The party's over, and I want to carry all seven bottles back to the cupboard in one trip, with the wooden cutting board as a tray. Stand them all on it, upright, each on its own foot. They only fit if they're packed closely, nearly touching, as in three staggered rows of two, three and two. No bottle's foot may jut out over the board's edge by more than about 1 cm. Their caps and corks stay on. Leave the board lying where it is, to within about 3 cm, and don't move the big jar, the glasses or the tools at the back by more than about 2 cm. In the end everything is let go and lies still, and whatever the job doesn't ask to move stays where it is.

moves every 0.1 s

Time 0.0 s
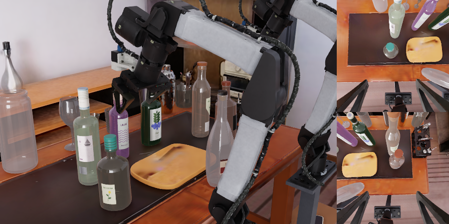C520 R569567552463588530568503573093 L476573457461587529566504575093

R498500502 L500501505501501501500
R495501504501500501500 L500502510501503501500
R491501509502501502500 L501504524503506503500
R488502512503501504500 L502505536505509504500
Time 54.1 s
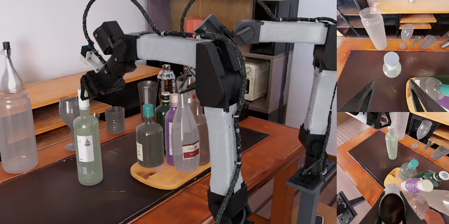C520 R508576497430571496500506600028 L440578498440565547563502578068

R494508505500499505490 L477513519
R495499503500499506490 L480509517
R495492501500499507490 L482507515
R498492500500499505490 L486505512502500502496
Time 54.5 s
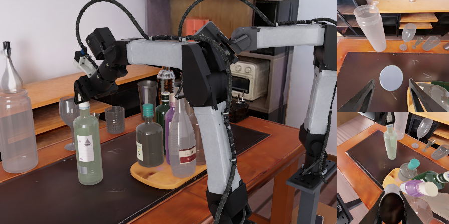C520 R506579499428569495500507600028 L434582504440565547563502578068

R501492500500499503490 L488504509
R502492499 L492503507501500501489
R503492499 L493502505501500501491
R503492499 L495501503501500501495
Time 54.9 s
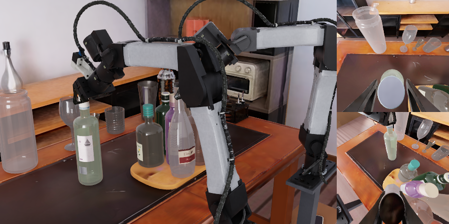C520 R506579499428569495500507600028 L432583505439564547563502578057

R503492499 L497502502
R503496499 L497502501
R503500499 L498503501
R502503500 L498503501
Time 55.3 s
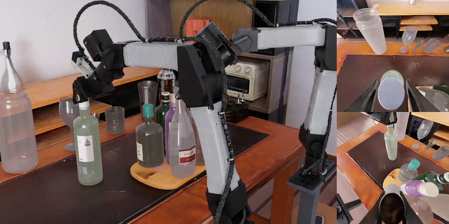C520 R507579499427569495499507600028 L432582506439563548563502578057

R500504500 L498503501
R499504500500500501527 L498503500500500500460
R499504500500500501527 L499503500499500500460
R500505500500500500523 L499502500500500500462
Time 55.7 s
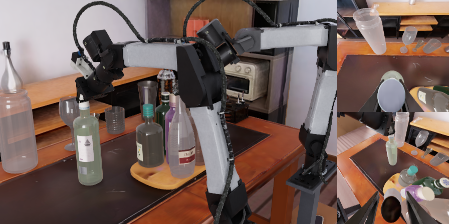C520 R505573499420560495498506600054 L432583506439563548563502578029

R506521500500501492500 L500502500500500500472
R508536500500501486500 L500502500500500500472
R510543501500501483500 L500502500499500500472
R513541501500501483500 L500488500
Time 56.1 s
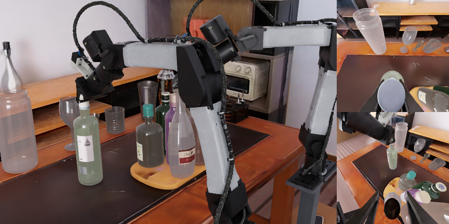C520 R504571499418557495498506600054 L431583506439563548563502578029

R516538501499501484500 L500475500
R521528500500501487500 L501460500
R524519499500501490500 L503446498
R523514500500501491500 L504444497503500503490
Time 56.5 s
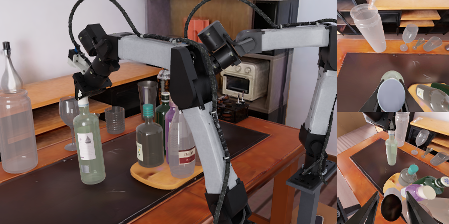C520 R506576498422562494498507600054 L431580507442569544563502578029

R530507500500501493500 L504449497505500506490
R535504500500502495500 L504462497505500506490
R541504502500503495500 L503471498505500505490
R542502506501505496500 L501470499505500506490
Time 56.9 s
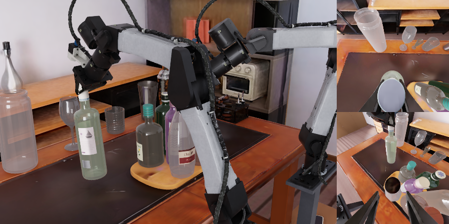C520 R514573498420560495498506600054 L432577506443570544563503578029

R540500511501507496500 L506462500506501507490
R539502515501508496500 L512455500507502508490
R534502519501509496500 L525452498507505507490
R529503521501510496500 L537451495506507506490
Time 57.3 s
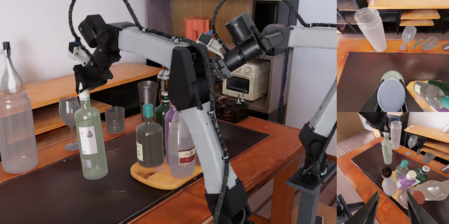C520 R522567502417555501504505600054 L433575505444570543563503577029

R523505519500509495500 L542448492506507506490
R520508517500508494500 L550449492506509506490
R519510515500507493500 L554456493506511506490
R518509514500506494500 L555464493505511504490
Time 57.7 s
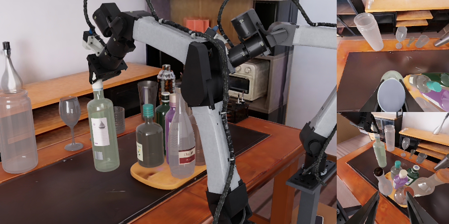C520 R525565507416553507511504599054 L445568503446569548568503573029

R518507513500506494500 L556472494504512503490
R517506513500506495500 L555476495505513503490
R516507512500505495500 L554479496505513504490
R514508508500504494500 L550482498505513504490
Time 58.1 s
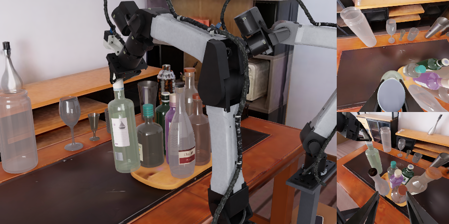C520 R527563511415552511515504599054 L461568501453571552575502566029

R512509504500503494500 L543483502506512505490
R510511501499502493500 L536484503506510505490
R510511501499501494500 L528484504507508505490
R510510501499501494500 L522481505508507505490
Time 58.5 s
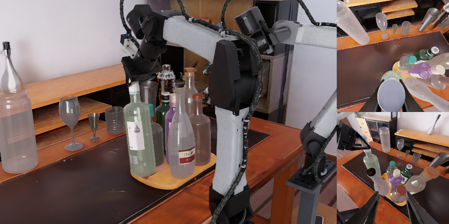C520 R527563512416552512516504599054 L472571502458573554580502560029

R510510500499501494500 L518479505509506506490
R509509499499501494500 L516478506509506506490
R507507500500501496500 L515478507509506506490
R504504500 L514478507509506506490
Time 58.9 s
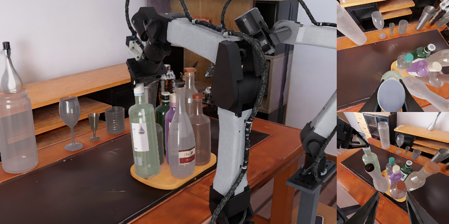C520 R529566512418556512517504598054 L475572503460573555582502557029

R502501501 L513479507509506505490
L514479506508506505490
L512477505508505505490
L510476504509504505490
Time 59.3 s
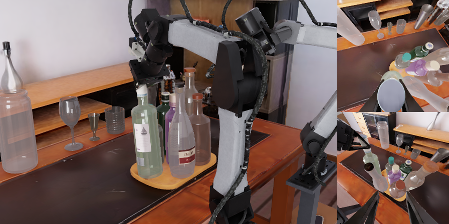C520 R530566512418556513518503598054 L477573504461573556583502555029

L508476503509504505490
L507476502509503505490
L507475502508503505490
L507475502508503505490
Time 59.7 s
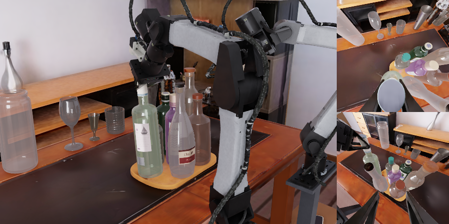C520 R530566512418556513518503598054 L477572504461572557584502555029

L507477502508503505490
L504483503506503504490
L501492504503502502490
L499501503
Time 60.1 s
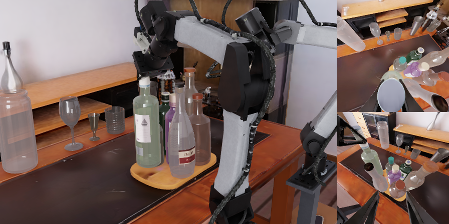C520 R530566512418557513518503598054 L479565504460566563585502553029

L499504502
L498505502
L498505502
L498505502
L499504502
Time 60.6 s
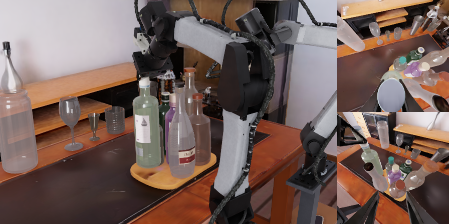C520 R530566512418557513518503598054 L479566505460567563585502552029

L499502501
hold
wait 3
L502503500
L503507501
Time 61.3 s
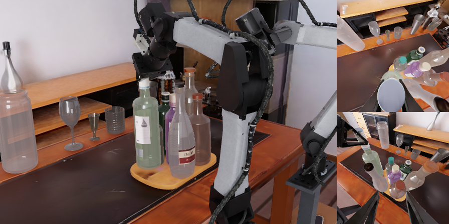C520 R530566512418556513518503598054 L479567505460567563585502552029

L505514503
L506520503
L507519502
L506512501503498502490
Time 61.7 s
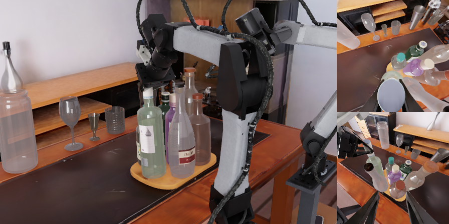C520 R530566512418556513518503598054 L482576507464571561587502550029

L504501499505497503490
L501495499506496503490
L499493498505496503490
L499494497504496502490
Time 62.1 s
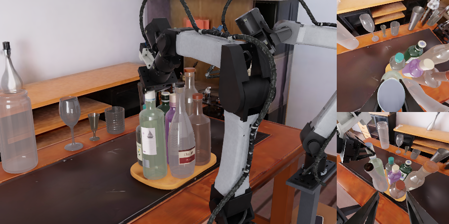C520 R530566512418556513518503598054 L483577508463569563587502550029

L499495495503497502490
L499494494503497501490
L499494494502497501490
L499494494502497501490
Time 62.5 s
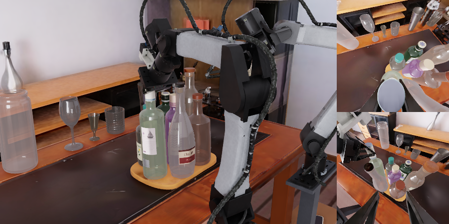C520 R530566512418556513518503598054 L483577508462568563586501550029

L499498495502497501490
L499505497
L498509499
L498509501
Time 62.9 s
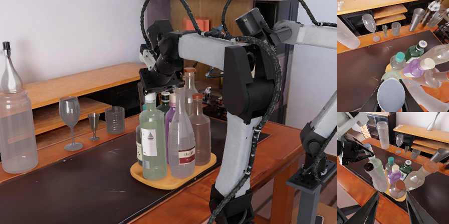C520 R530566512418556513518503598054 L483578507461567563585501552029

L498504501500500501526
L499503501500500500526
L499504500500500500523
L501516496495500497500
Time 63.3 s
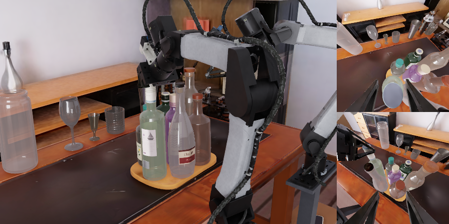C520 R530566512418556513518503598054 L482571508457559569585501552054

L502526495491500495500
L502529495490500494500
L503529495490500494500
L505523490491500495500
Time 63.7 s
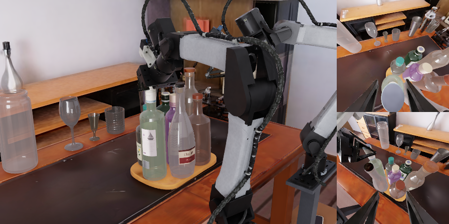C520 R530566512418556513518503598054 L482575508459563566585501552054

L507511485494500497500
L510496474497499499500
L512486464
L512481462
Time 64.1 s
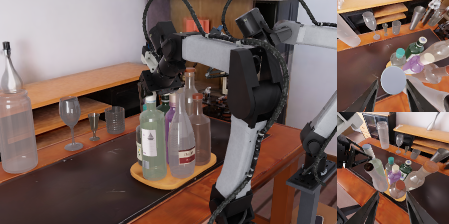C520 R530566512418556513518503598054 L485577501460567563585501553054

L512478460
L515480461
L516484462499501499500
L514487471
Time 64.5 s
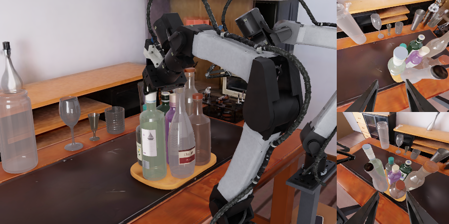C520 R530566512418556513518503598054 L488571489458566562583502555054

L518478480500503500500
L521468487500505500500
L521462492501504501500
L519465495
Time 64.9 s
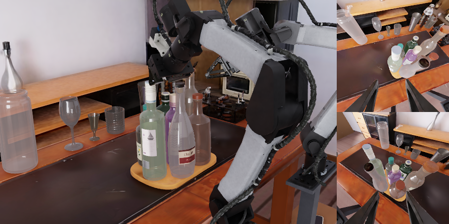C520 R530566512418556513518503598054 L492562486459565564585501553054

L512484496
L505496496
L502499496
L501496497
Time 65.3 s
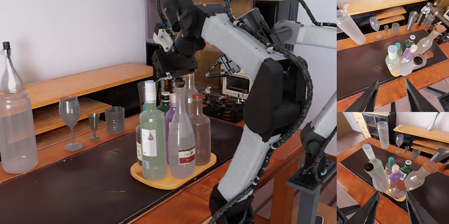C520 R530566512418556513518503598054 L494561485461567563585502552054

L501494498
L501493499
L501493499
L501494500
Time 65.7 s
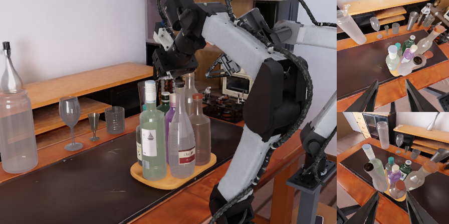C520 R530566512418556513518503598054 L494560485460567563585502552054

L501497500
L500498500
hold
hold
hold
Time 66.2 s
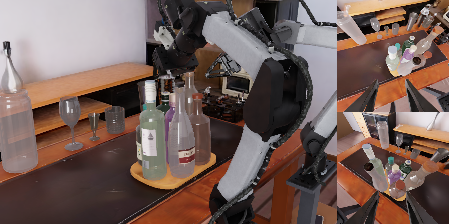C520 R530566512418556513518503598054 L495559485460566563585502552054

hold
hold
hold
hold
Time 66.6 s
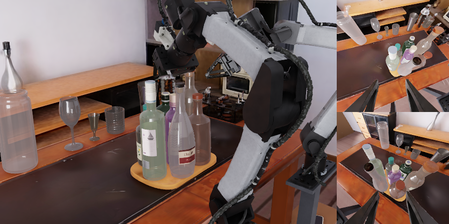C520 R530566512418556513518503598054 L495559485460566563585502552054

hold
hold
hold
hold
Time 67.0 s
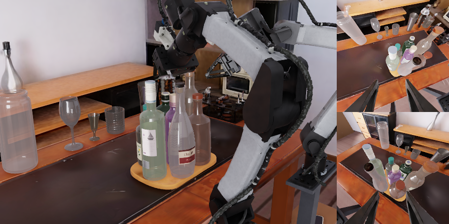C520 R530566512418556513518503598054 L495559485460566563585502552054

hold
hold
hold
hold
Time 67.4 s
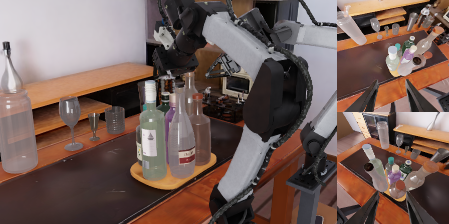C520 R530566512418556513518503598054 L495559485460566563585502552054

done
